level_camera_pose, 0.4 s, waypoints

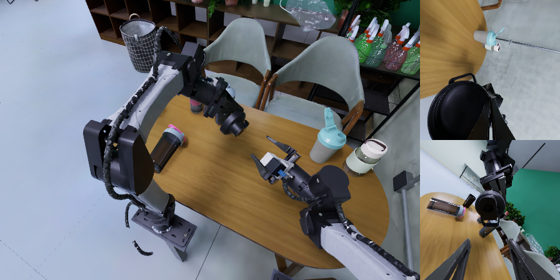R 146 454 338, -64 -7 77, 60 -67 44, 64. L 84 394 431, 90 43 -11, 44 -88 16, 5. Camera 714, 0 78 63, 100 0 0
R537613335436493577560433544064 L521599358590543489544412516005

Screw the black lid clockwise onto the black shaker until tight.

R535612335432488573556428540064 L521598357590543489544412517000
